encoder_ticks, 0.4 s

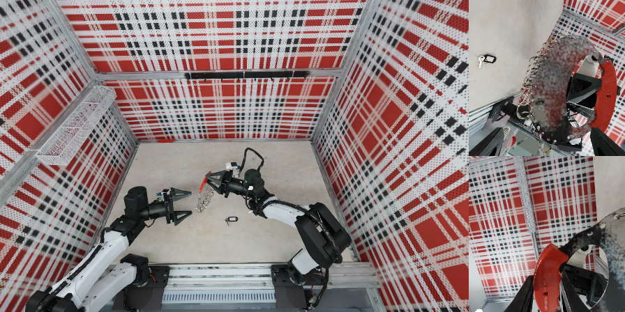R joints 36 88 43 46 -36 101, 291 37 261, 29 96 3, -17 8 -98, 28. L joints -12 48 26 -3 54 -93, 216 118 203, 34 -91 -25, 47 -7 88, 88. Camera -121 -71 894, 64 1 -77, 0 -100 -2
2463,3048,2541,2577,1634,3196,28,1908,2598,2339,2017,2662,991,88

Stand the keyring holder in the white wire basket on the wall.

2463,3048,2545,2577,1634,3196,9,1878,2615,2331,2057,2632,969,89
